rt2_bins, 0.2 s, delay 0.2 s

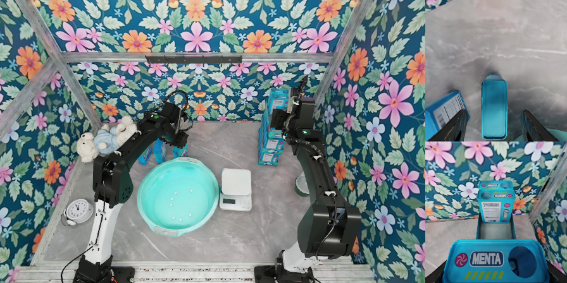R 487 -342 320, 88 -9 -46, -10 -100 0, 79. L 519 85 124, 39 -19 -90, -45 -89 -1, 61. Camera -112 -61 905, 63 -1 -78, -1 -100 0

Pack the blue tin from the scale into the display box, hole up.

0 128 128 127 128 129 128 58 128 128 128 128 128 128 92
